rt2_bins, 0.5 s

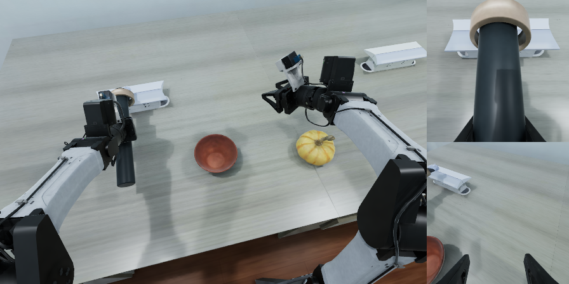R 519 -290 216, 75 44 -48, 50 -87 -2, 63. L 560 179 128, 75 0 -67, 0 -100 0, 45. Camera 101 -12 701, 50 -12 -86, -23 -97 0

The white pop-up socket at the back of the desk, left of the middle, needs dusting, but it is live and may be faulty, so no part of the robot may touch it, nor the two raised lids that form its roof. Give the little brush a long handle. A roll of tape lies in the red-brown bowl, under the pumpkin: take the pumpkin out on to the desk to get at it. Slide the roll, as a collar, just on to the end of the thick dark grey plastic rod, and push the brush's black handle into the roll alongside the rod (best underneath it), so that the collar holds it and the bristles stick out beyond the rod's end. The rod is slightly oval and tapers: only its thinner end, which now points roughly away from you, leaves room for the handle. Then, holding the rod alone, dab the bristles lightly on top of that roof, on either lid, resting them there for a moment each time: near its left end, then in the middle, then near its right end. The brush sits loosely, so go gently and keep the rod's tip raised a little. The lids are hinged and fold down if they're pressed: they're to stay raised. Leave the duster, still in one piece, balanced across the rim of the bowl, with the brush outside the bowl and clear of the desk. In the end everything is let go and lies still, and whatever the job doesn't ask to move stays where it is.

0 128 128 128 128 128 128 83 127 128 122 129 132 128 255
